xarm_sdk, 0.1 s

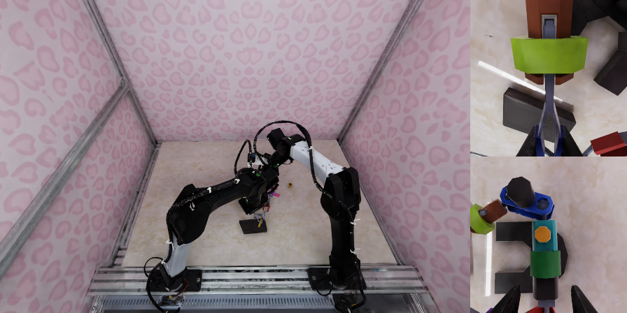R 398 -45 136, 3 49 -87, 100 -4 1, 47. L 247 0 86, 7 -1 -100, 51 -86 5, 22. Camera -133 67 872, 66 0 -75, -1 -100 -1
right.set_servo_cartesian([397.7, -45.4, 136.3, 179.6, -29.6, 87.8])
right.set_gripper_position(433)
left.set_servo_cartesian([246.8, 0.4, 85.7, 177.4, -2.8, 30.6])
left.set_gripper_position(201)

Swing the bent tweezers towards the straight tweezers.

right.set_servo_cartesian([399.9, -47.0, 138.1, 179.5, -29.7, 87.1])
right.set_gripper_position(422)
left.set_servo_cartesian([246.9, 0.4, 85.7, 177.4, -2.8, 30.6])
left.set_gripper_position(155)
